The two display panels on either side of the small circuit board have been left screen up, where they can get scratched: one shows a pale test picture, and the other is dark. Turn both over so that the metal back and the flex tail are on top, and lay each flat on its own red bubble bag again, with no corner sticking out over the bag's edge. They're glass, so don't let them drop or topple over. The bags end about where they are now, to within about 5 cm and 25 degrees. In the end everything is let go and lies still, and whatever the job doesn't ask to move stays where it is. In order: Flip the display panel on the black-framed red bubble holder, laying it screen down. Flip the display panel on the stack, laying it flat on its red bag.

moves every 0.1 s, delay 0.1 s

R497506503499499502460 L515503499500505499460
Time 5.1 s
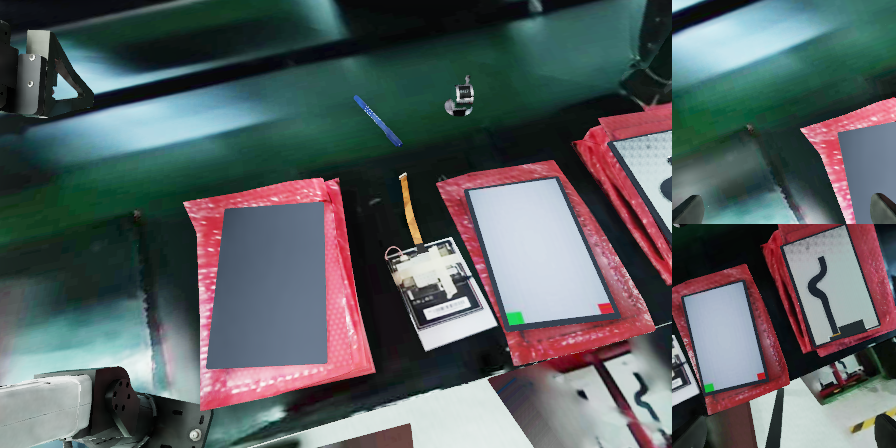C562 R601564292504589546599502487094 L423562321507586550598503483094

R495512507498498503460 L530506498501511499460
R495513507498498503468 L530506498501511499460
R494514511499497504487 L533504497503510498460
R491514514500496504493 L535500497505508498460
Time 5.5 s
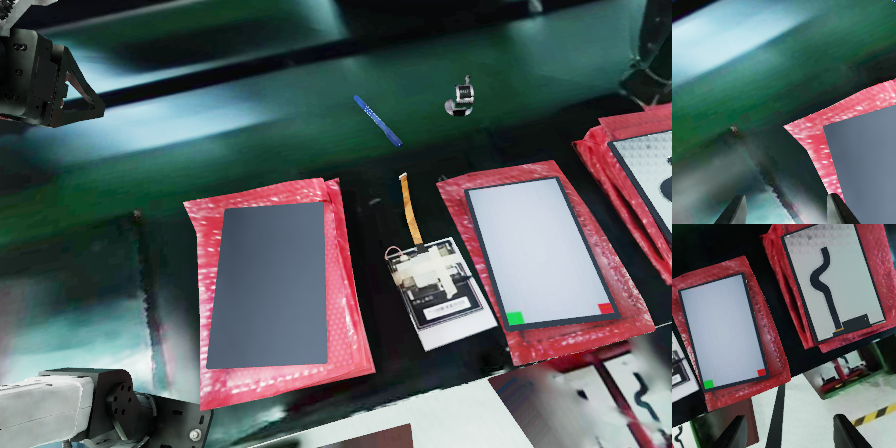C562 R601568292503591542599503487046 L431566321512588546596502472036

R488515516501496505500 L543501496506510497474
R489512515501496504500 L532498498506506498491
R489512515501497505500 L528499500506504498500
R489512515502497505500 L531500501506505498500
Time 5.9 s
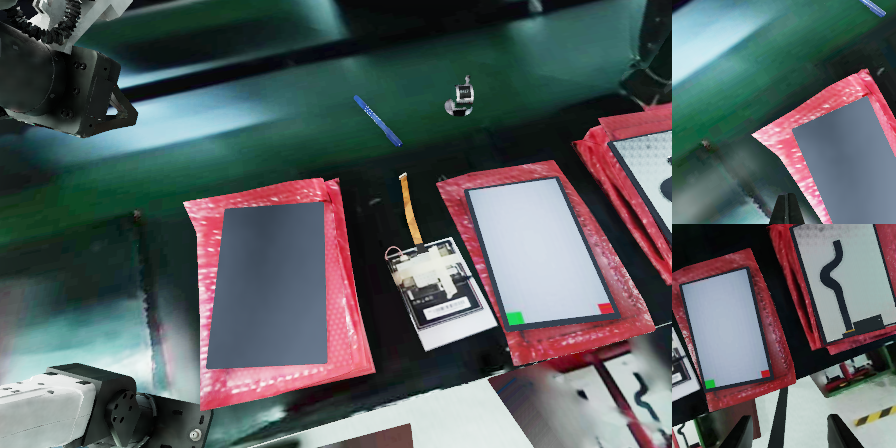C562 R600573294499592540599505489042 L443569319520587545592500460000

R487516516501497506500 L539503499506508498500
R488512514501497505500 L529500500506505498500
R489512515501497505500 L529500502506504497500
R488513514501497505500 L531501502506505497500
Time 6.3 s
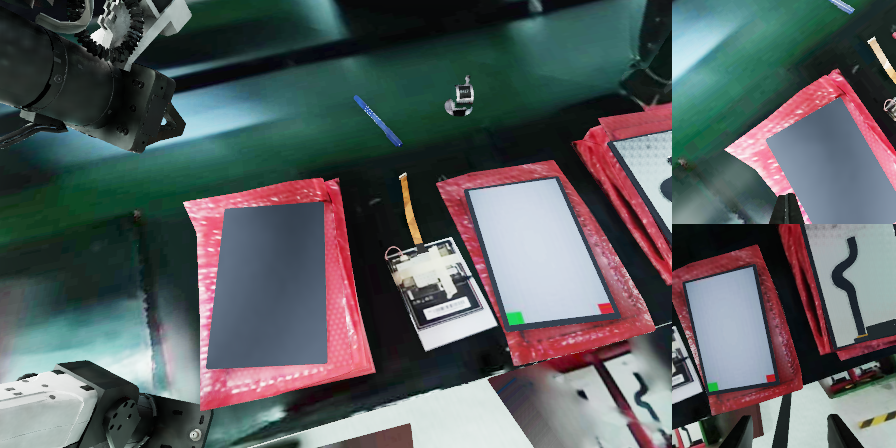C562 R598578297496592539599508492042 L454572318525587543587499451000

R487517515500497506500 L540504501505508497500
R488513513501498506500 L531502502505506498500
R488513513501498506500 L531504505504505498500
R488514513501498506500 L534508505504506498500
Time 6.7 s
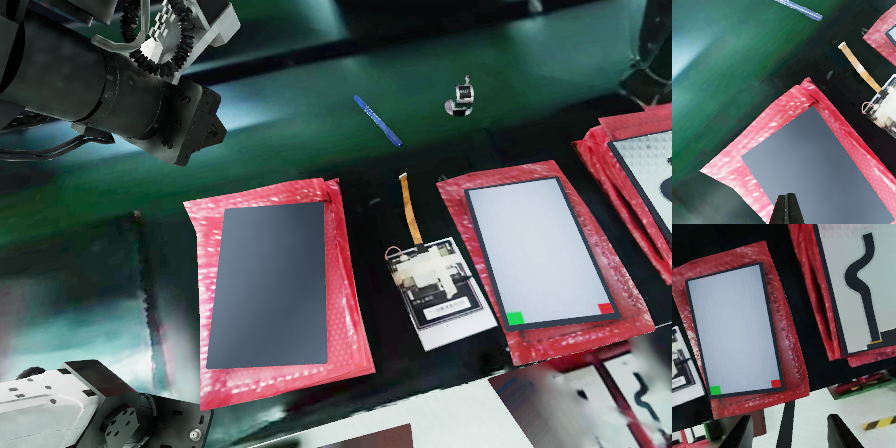C562 R596583300492593537599511493042 L465573316531585543582499443000

R487517514500497506500 L542512504503508498500
R488514513500497505500 L533509504503506498500
R488514513501497505500 L533508505503505498500
R487514512501497506500 L535508505504506497500
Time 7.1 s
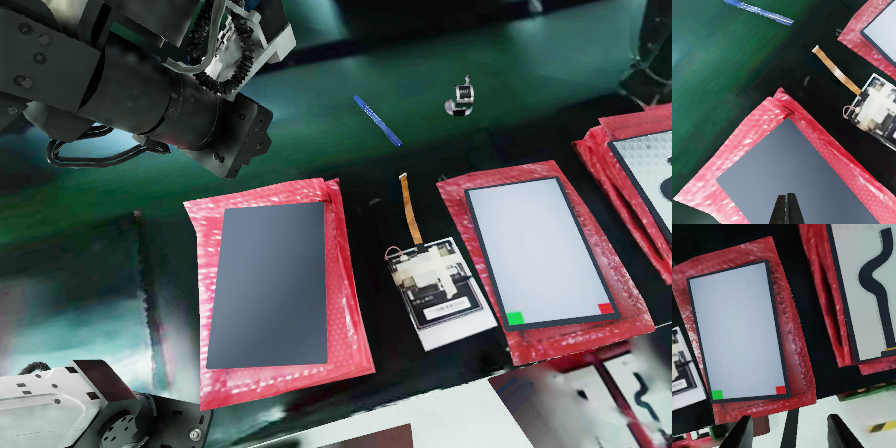C562 R595588302489593535599514495042 L476577315535585540576499435000

R487518513500497507500 L543511503504508497500
R488514511500497506500 L534510504503506498500
R488515512500497506500 L535510504503507497500
R487515511500497506500 L536510504504507497500
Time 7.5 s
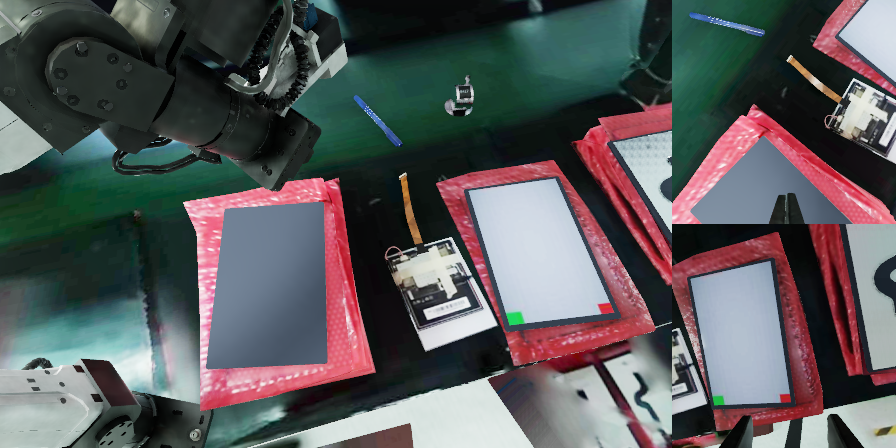C562 R594593304485593534599517497042 L487582315540584537570499429000

R486519512500496506500 L543513502504510497500
R487515510500497506500 L536511502503508497500
R487515510500497506500 L536512503503508497500
R487515510500497506500 L538513502503510497500
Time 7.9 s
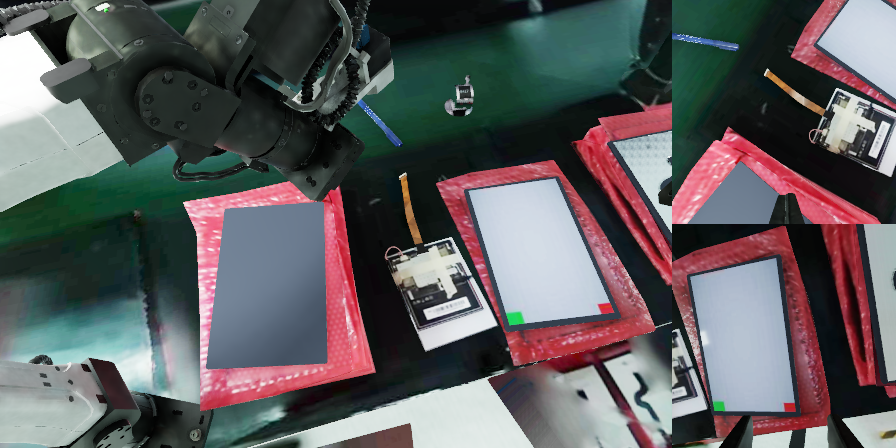C562 R592598306482593532598520498042 L497586314543583535564499424000

R486520510499496506500 L545516500503512497500
R487516508499496506500 L537512500503510497500
R488516509500496506500 L538511500503511496500
R488516509500496506500 L541510500503512494500
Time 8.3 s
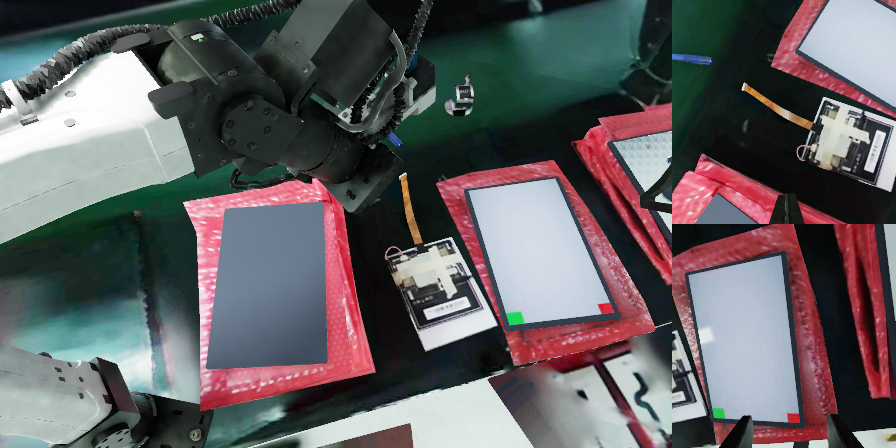C562 R591604308478593530597523499042 L506593314545583532558500419000

R487520509500496506500 L547514498503514494500
R488516507500496506500 L540511497502513495500
R487516507500495506500 L541510497503513494500
R487517508500495506500 L543509499503513493500
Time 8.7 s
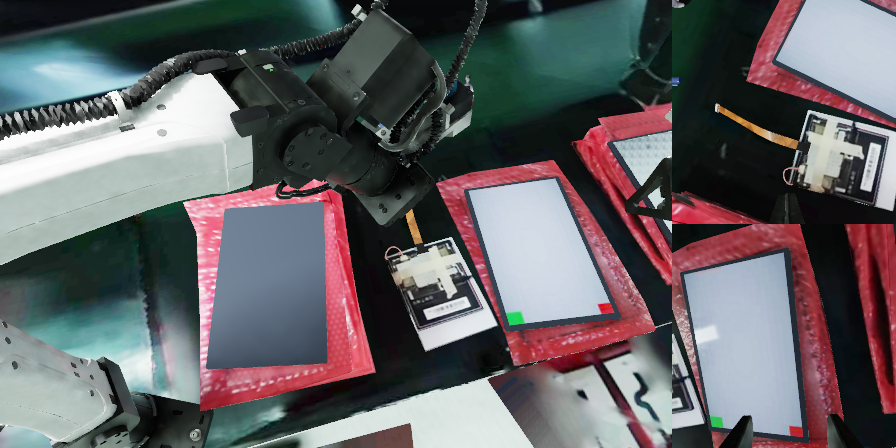C562 R590609310475592529596526500042 L516600314548583528550500414000

R487521507499494506500 L549512499503515493500
R488517505499495505500 L542508498503513494500
R488517505500494505500 L541507499503513493500
R488517505500494506500 L542507499504514491500
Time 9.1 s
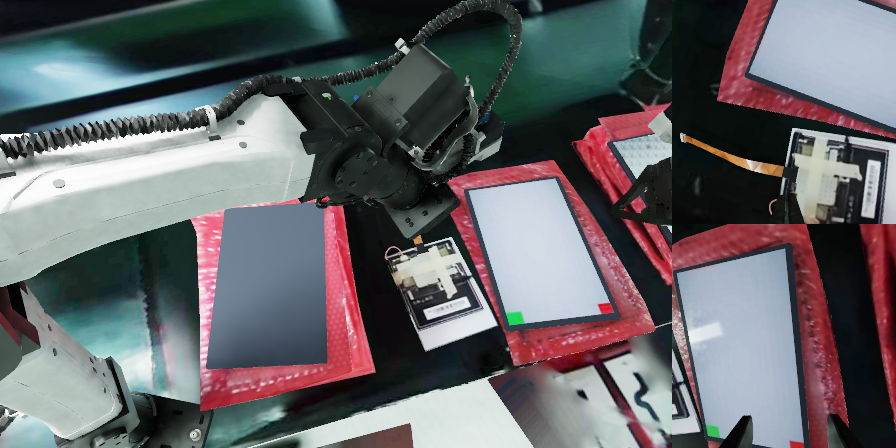C562 R589615311472592526596529501042 L524609313550583523541500409000

R487521505499494507500 L547513500503515491500
R488518504499494506500 L540510499503513492500
R489517503500494506500 L538512498503514493500
R489516503500494506500 L537511498503514492500
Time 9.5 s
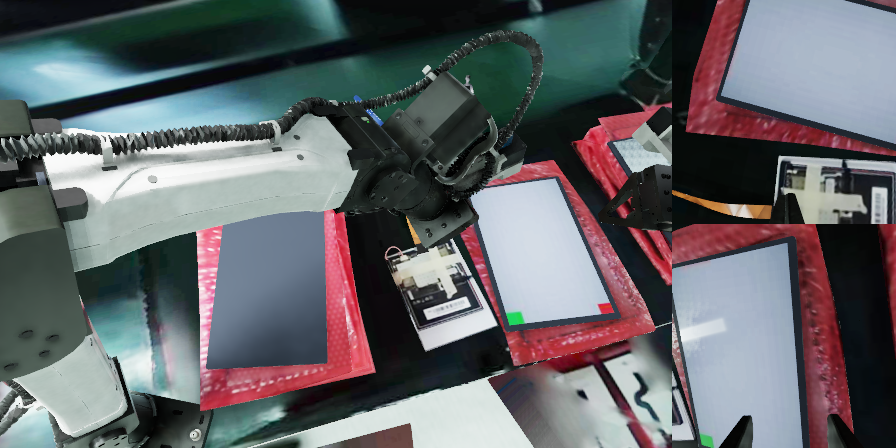C562 R588620312468592524595532502042 L532617313554582518533500405000

R490518502500495506500 L537512499503514492500
R491517501499495506500 L534513498502513492500
R491512501500496505500 L528506498502511493500
R493509501500496505500 L526501499502511492500
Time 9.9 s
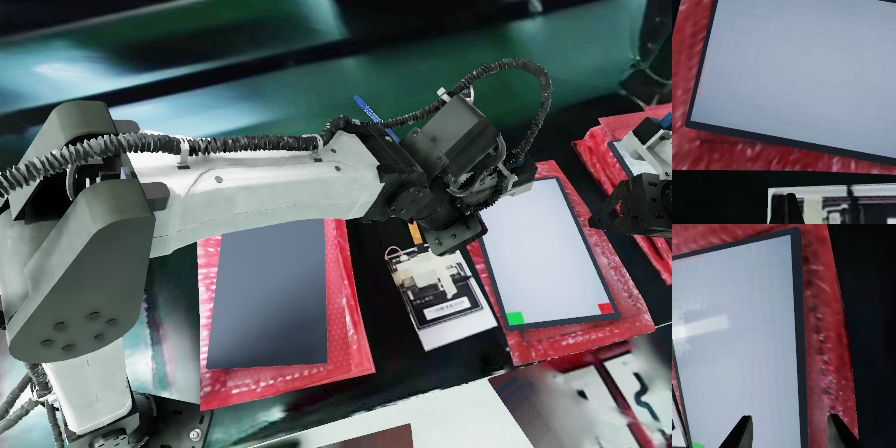C562 R587625313465591522594535505042 L538625313556582513524499403000

R493508500500496505500 L524498499503511492500
R493509499499496505500 L523500499502510493500
R493509498499497505500 L520501499502510494500
R493508498499497505500 L518502499501509494500
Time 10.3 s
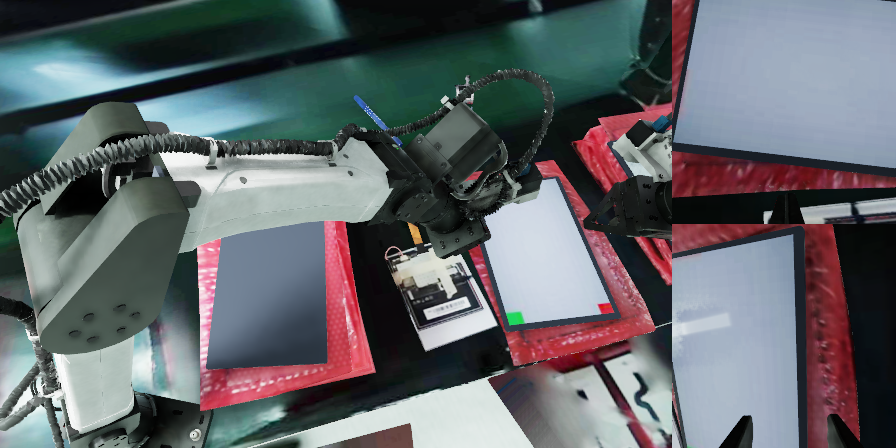C562 R586627314463590522593536507042 L541628313559580511518500402000

R493507498499497505500 L518500499501509494500
R493507498498497505500 L517500500501508494500
R493507498498497505500 L517500500501508494500
R494505498499497505500 L515498501501507494500
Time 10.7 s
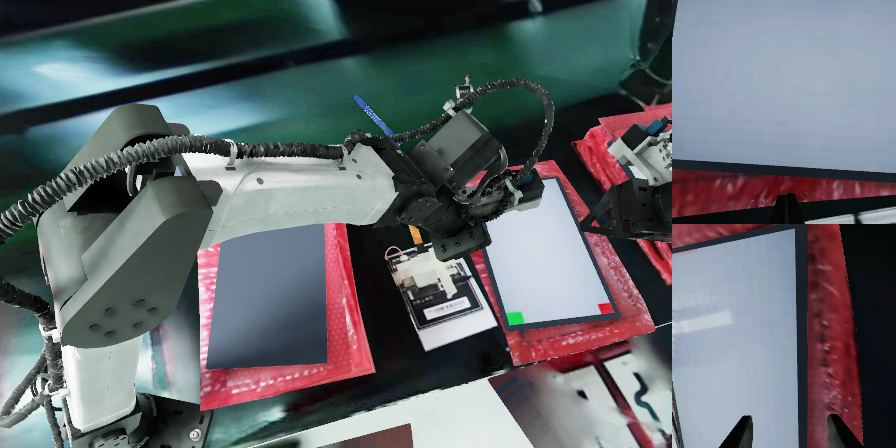C562 R586629313462590521593537507042 L542631312560580508513500401000

R494502499500497505500 L514495501501506494500
R495501499500498504500 L514493501501504495500
R495501499500498504500 L513493500501504495500
R496501499500498504500 L512493501501504495500
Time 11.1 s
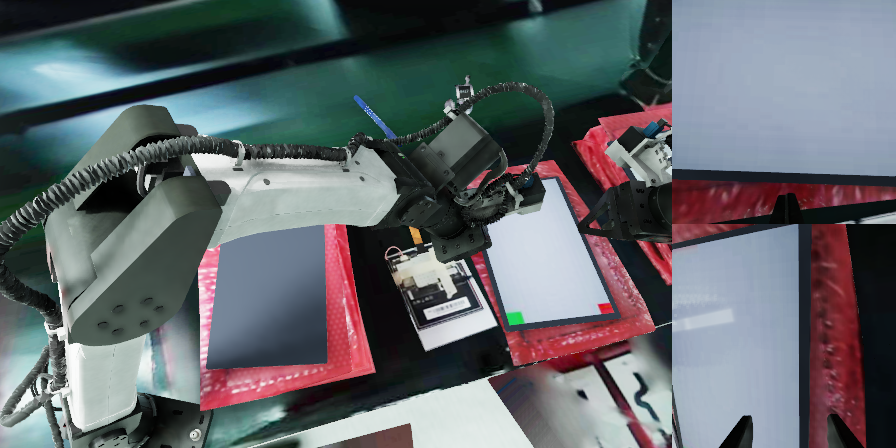C562 R585630313461590520592538508042 L543632312561579507510500401000

R495501499500498504500 L512493502501503495500
R495501499499499504500 L512494501500503496500
R496501499499499504500 L511494500500503496500
R496501499499499504500 L511494501500503496500
R496501499499499504500 L511494501500503496500
R496501499500499504500 L510495501500503496500
R496501499500499504500 L511495501500503496500
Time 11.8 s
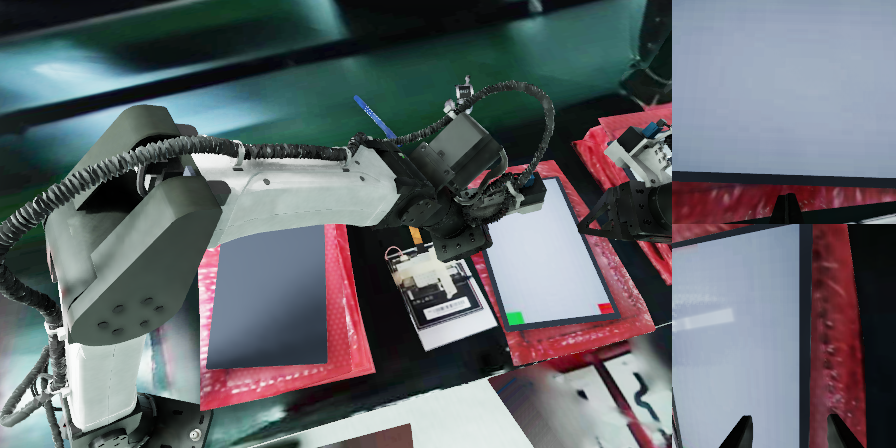C562 R585630313461590520592538508042 L543631312561579507510501401000

R496500499500499503500 L511494501500503496500
R497500499 L511495501500503496500
R497501499 L511495501500503496500
R497501499 L511494501500503496500
R497501499 L511494501500503496500
R497501499 L511494500500503496500
R497501499 L511494500500503496500
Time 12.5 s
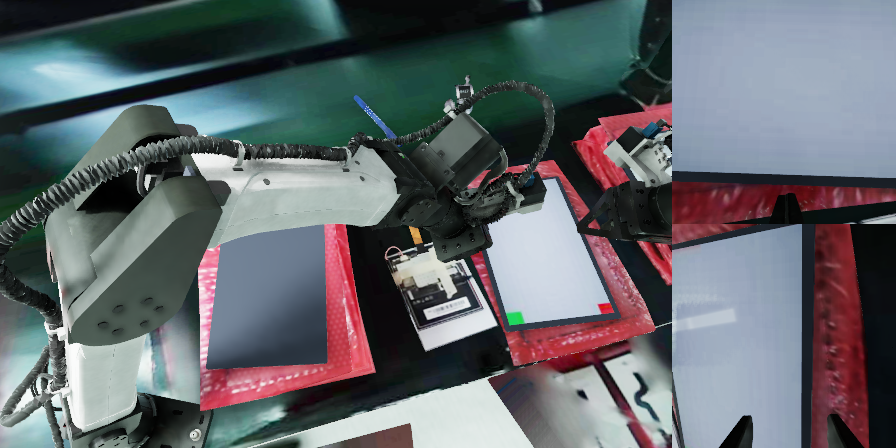C562 R585630313460589520592539509042 L543631312561579507510501401000

R497501499 L511494501500503496500
R498501499 L510494501500503496500
L510495501500503496500
L511495500500503496500
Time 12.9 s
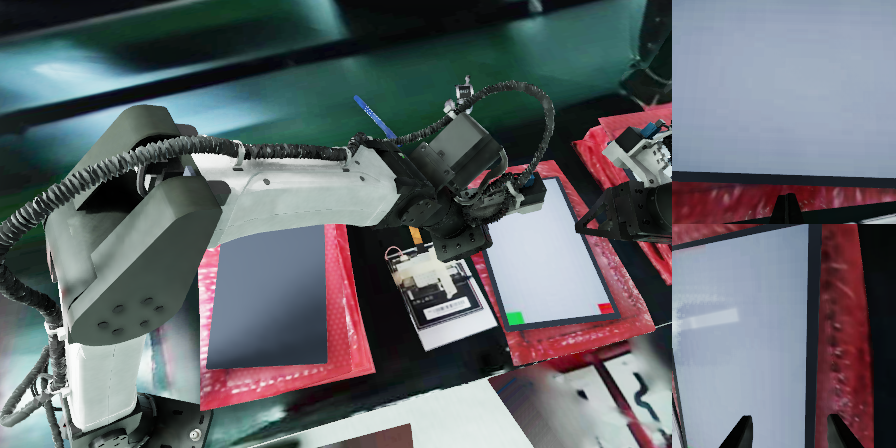C562 R584630314458589520591541509042 L543631312561579507510501401000

L511494501500503496500
L511495501500503496500
R499509498 L515501499500503496500
R497517497 L520509496500503496500
R498523497499499501500 L519516497500503496500
R499523500500500502500 L517519496500502496500
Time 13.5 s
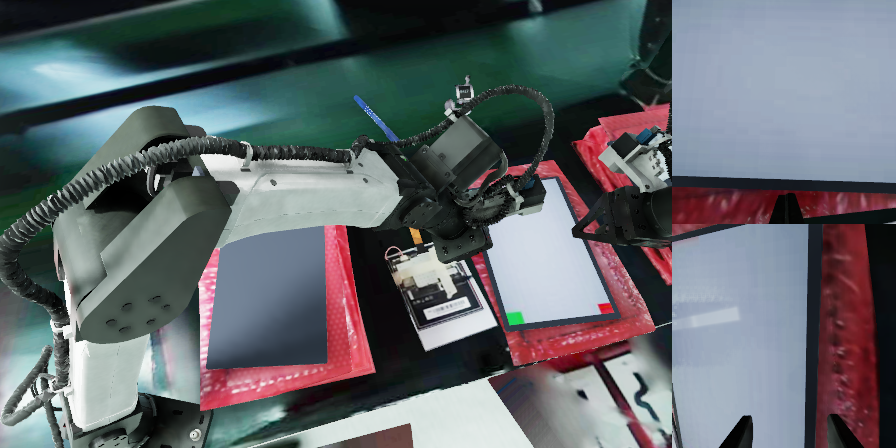C562 R584633312457589519591542509042 L544634312561579506510501400000

R497517503501500502500 L513515498500502495500
R495515503502500502500 L511516498501502495500
R489515502 L507517497500502496500
R484515502 L505519496500502497500
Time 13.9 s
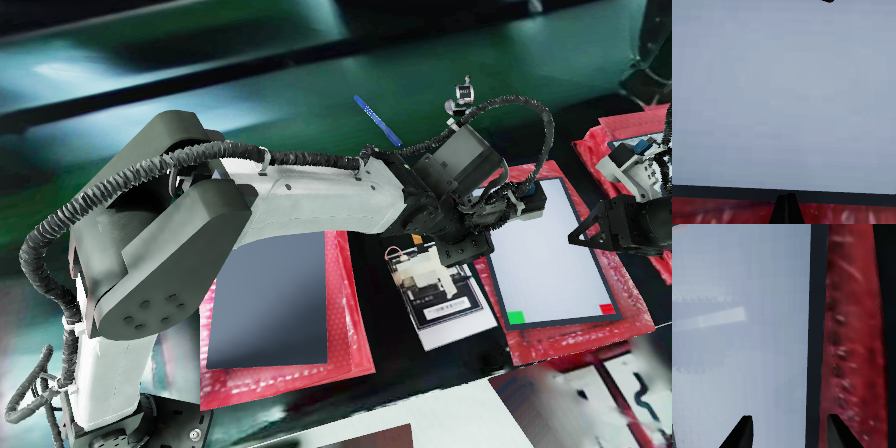C562 R583636312455587519589545508042 L545636312562578507509501400000

R479513501 L504519496
R474511500 L504518496
R475504500498498505500 L504518496
R476496500498497511500 L504518496
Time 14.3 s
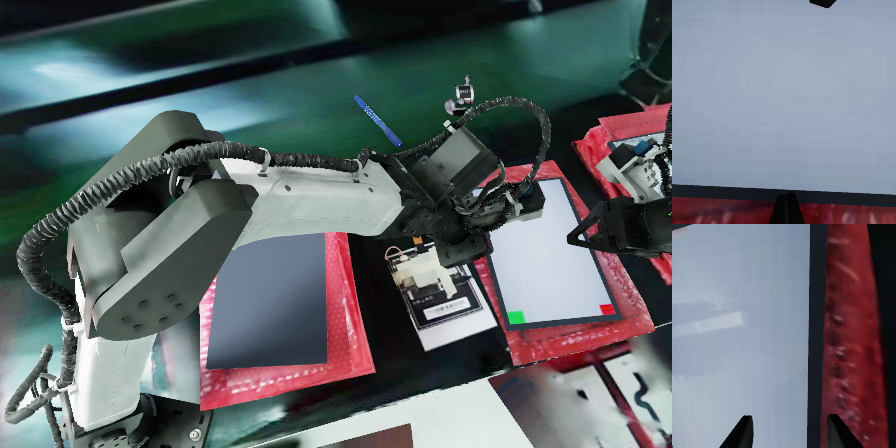C562 R583636312457588522590542507041 L545636312563577507509502400000

R478487499497497520500 L504518496
R480478499496497527500 L504517496
R480468499497497530500 L503516496
R479458499498496530500 L503516496
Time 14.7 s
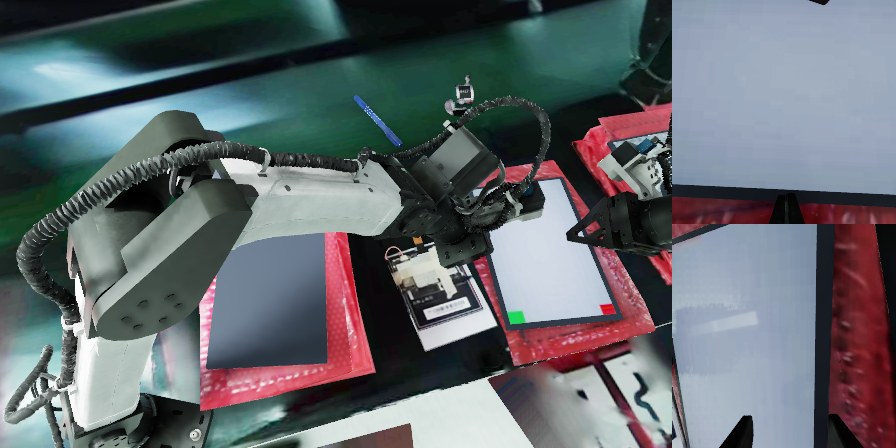C562 R583635312448583520585553505042 L545636312564577507509502400000

R473450498499496527500 L502514496
R468450497499497524500 L501512495
R466457496499497521500 L500512495
R463462495499498517500 L500510495
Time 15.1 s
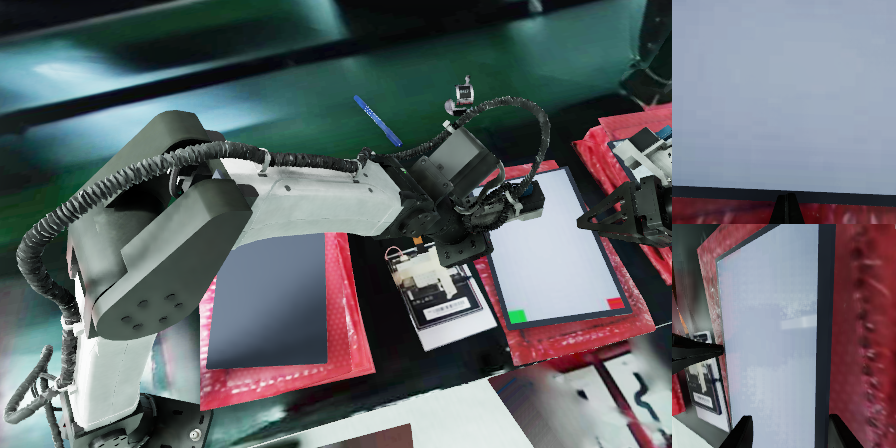C562 R581628313435574519576565506042 L546636312564577507509502400000

R462465494498498514500 L499507495
R463467493498498510500 L499506495
R465468493498498508500 L498505494
R471471493498499507500 L498504494
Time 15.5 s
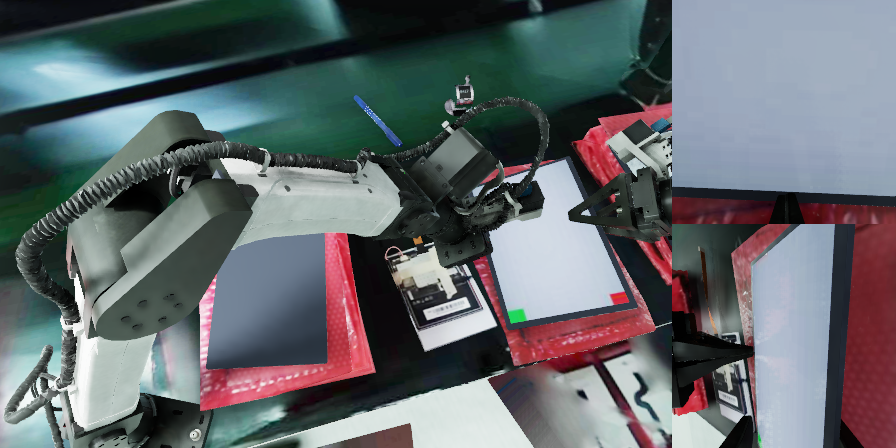C562 R576624314430569519571570508042 L545636312564576507509502400000

R474473492498500498500 L497499494
R475474491499500490500 L496494494
R478476491499500490500 L496494494
R486483493499500492500 L497494494
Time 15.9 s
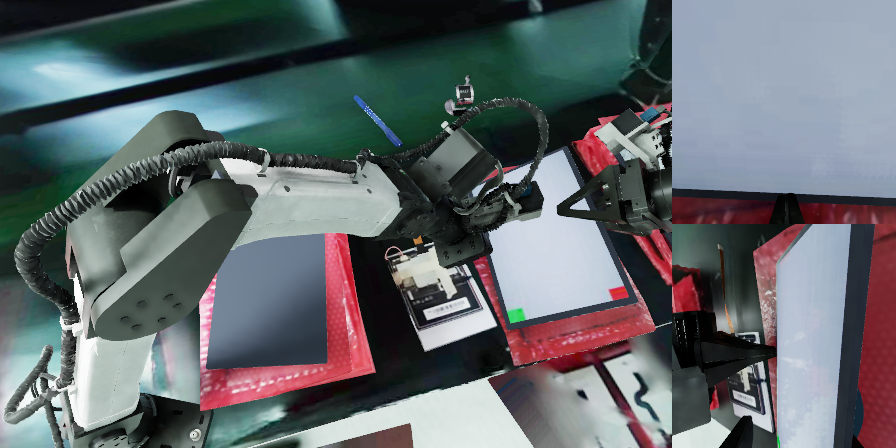C562 R570618314432571518573568509042 L545636312564576507509502400000

R495492495498502496500 L497495494
R498495495498502497500 L497495495
R497494496498501498500 L497495495
R496494496 L497495494
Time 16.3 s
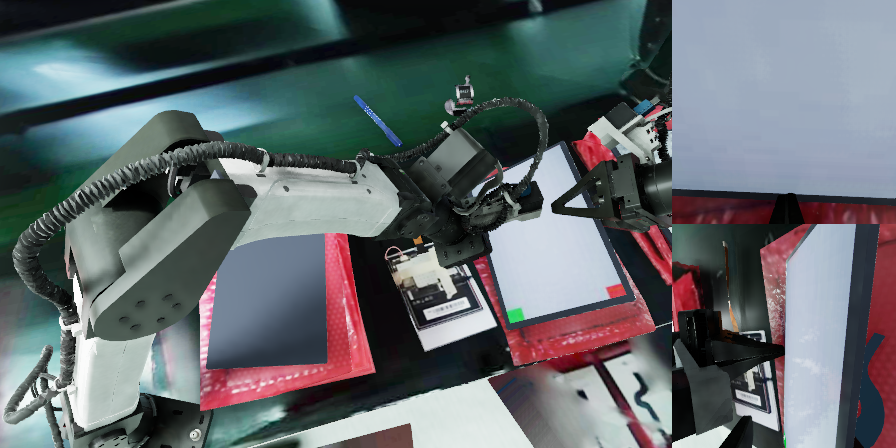C562 R569617313434573518575566509042 L545636312564576507509502400000

R496494496 L497495495
R496494496 L497495495
R496494496 L497495495
R496494496 L497494495
R496493496 L497494495
R496493496 L497495495
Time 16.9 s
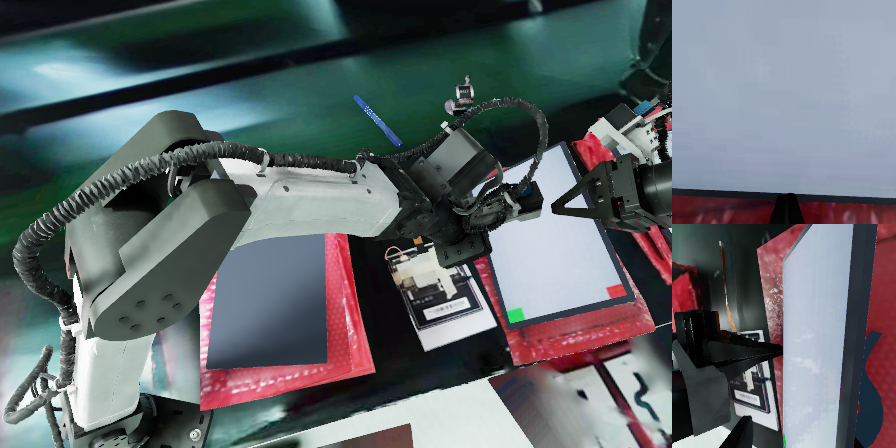C562 R569617313435574518576565508042 L545636312564576507509502400000

R497494496 L497495495
R498495497 L497495495
R498495497 L497495495
R498495497 L497495495
R498495497 L498495495
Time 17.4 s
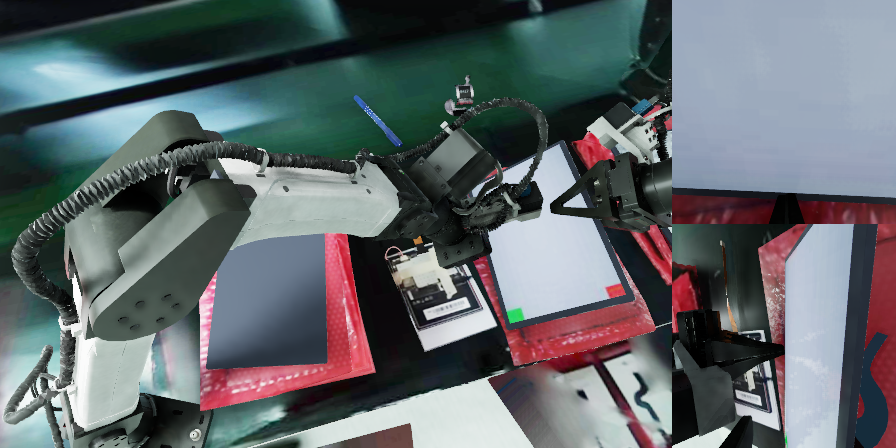C562 R568616313435574518576564508042 L545636312564577507509502400000

R498495497 L499495496
R498496497 L500495497
R499497498 L501495498
L501495498
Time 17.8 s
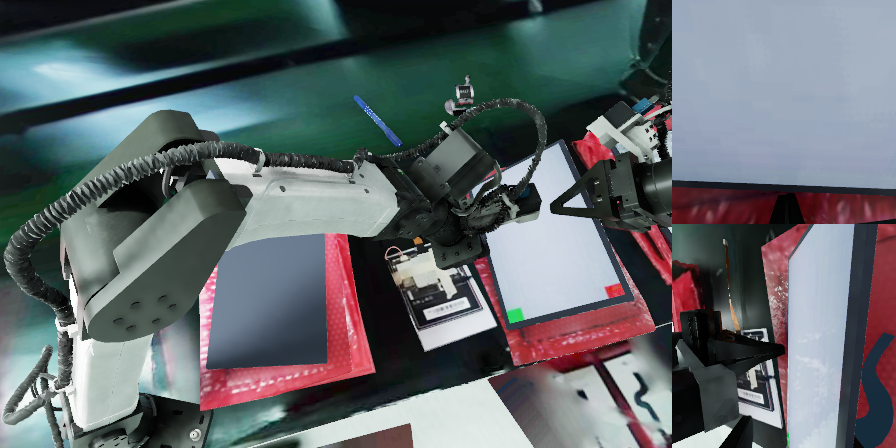C562 R568615313435574518576564508042 L544636311563577506509501400000

L502495498
L502495499
L502495499
L502495499
R500499500500501500460 L498486498499501499540
R500499500500501500460 L494478497499501500540
